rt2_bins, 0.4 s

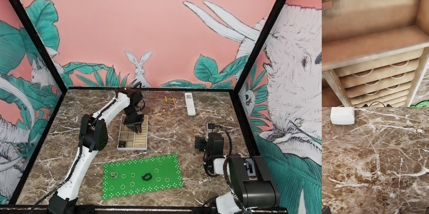R 356 -312 57, 83 -10 -55, -7 -99 8, 91. L 398 53 40, -30 -26 -92, 0 -96 27, 18. Camera -111 -60 884, 63 -1 -78, 1 -100 2

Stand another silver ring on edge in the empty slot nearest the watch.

0 128 128 128 128 128 128 0 129 128 127 128 128 128 217
